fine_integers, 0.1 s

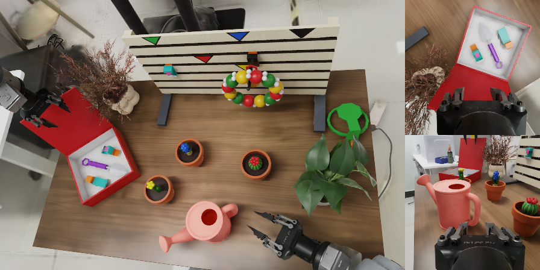R 251 -101 72, 39 84 -37, 91 -42 0, 35. L 474 442 209, 8 4 -100, -81 58 -4, 53. Camera 162 -186 857, 36 28 -89, 11 -96 -26
25132,-10108,7246,-18481,-11861,-12547,3503,47382,44224,20866,-13923,27128,-15,5283

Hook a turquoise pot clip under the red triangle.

25129,-10104,7271,-18490,-11861,-12555,3595,46831,43281,18118,-15536,26751,-434,4610
